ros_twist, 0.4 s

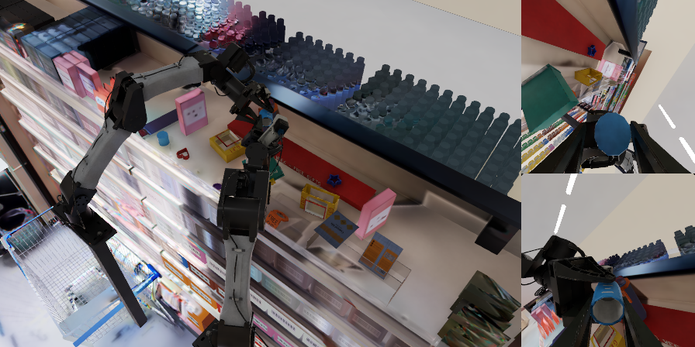R 496 27 232, 83 53 19, 55 -67 -51, 38. L 511 43 232, 8 -91 -41, 35 -36 86, 59. Camera -190 -532 1023, 50 42 -75, 64 -77 0

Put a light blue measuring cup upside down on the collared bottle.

right_twist: {linear: {x: 0.000, y: 0.000, z: 0.000}, angular: {x: 0.00, y: 0.00, z: 0.00}}
right_gripper: {position: 0.033}
left_twist: {linear: {x: 0.000, y: -0.001, z: 0.000}, angular: {x: 0.00, y: 0.00, z: 0.00}}
left_gripper: {position: 0.058}
